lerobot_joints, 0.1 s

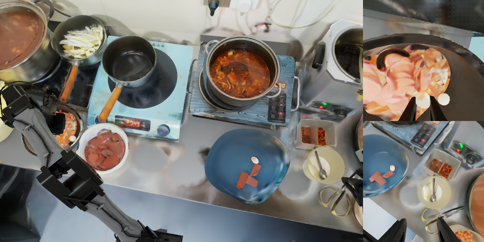R joints -31 76 81 -79 -30 -60, 267 -286 254, 47 31 -83, 55 -83 0, 44. L joints 52 133 121 -71 8 45, 312 598 82, 16 2 -99, 11 -99 0, 19. Camera 89 139 1018, 32 5 -95, 17 -99 0
{"right_j1.pos": -31.0, "right_j2.pos": 75.6, "right_j3.pos": 81.1, "right_j4.pos": -78.6, "right_j5.pos": -29.9, "right_j6.pos": -59.6, "right_grip.pos": 48, "left_j1.pos": 52.0, "left_j2.pos": 132.8, "left_j3.pos": 120.7, "left_j4.pos": -70.5, "left_j5.pos": 7.7, "left_j6.pos": 44.8, "left_grip.pos": 20}

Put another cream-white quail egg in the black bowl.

{"right_j1.pos": -31.0, "right_j2.pos": 75.6, "right_j3.pos": 81.1, "right_j4.pos": -78.6, "right_j5.pos": -29.9, "right_j6.pos": -59.6, "right_grip.pos": 48, "left_j1.pos": 52.9, "left_j2.pos": 131.7, "left_j3.pos": 117.6, "left_j4.pos": -65.8, "left_j5.pos": 10.7, "left_j6.pos": 44.8, "left_grip.pos": 18}
